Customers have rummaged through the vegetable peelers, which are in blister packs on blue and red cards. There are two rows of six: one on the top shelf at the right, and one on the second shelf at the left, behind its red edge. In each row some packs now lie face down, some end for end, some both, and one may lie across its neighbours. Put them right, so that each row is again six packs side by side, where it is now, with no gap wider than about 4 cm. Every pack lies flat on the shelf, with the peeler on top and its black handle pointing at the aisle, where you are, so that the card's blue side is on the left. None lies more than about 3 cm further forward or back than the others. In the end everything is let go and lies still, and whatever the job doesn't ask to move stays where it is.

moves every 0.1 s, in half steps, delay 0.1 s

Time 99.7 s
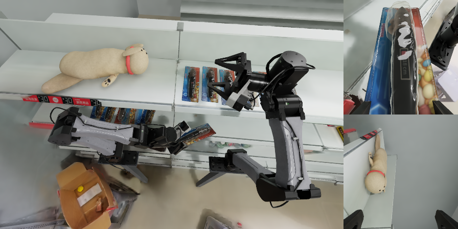C560 R532586338403500523501400504091 L516678317570566525547483414061

L478562566508468507490
L474554572510466505490
L467564586512460505490
L470554566510470507490
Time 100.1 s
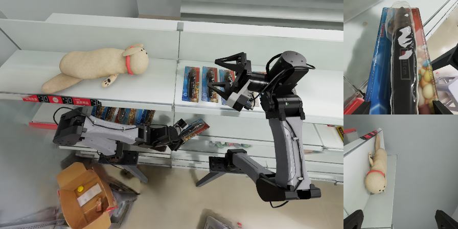C560 R532586338403500523501400504091 L513687327563568537561487422061

L466548566510468505490
L465540574512466503490
L457544583512462503490
L447548587514458505490
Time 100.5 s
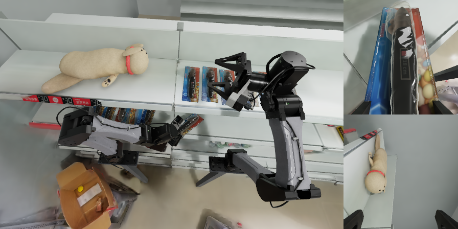C560 R532586338403500523501400504091 L511691334557568546570490429061

L447540581514458505490
L451534575514460503490
L457526557512470503490
L457524547512474503490
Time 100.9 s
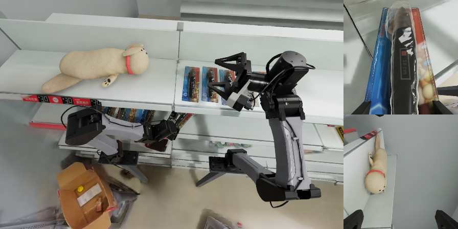C560 R532586338403500523501400504091 L505696346547565559582493443061

L458522541510476503490
L458524541510476505490
L458524537508476505490
L460524533508478505490
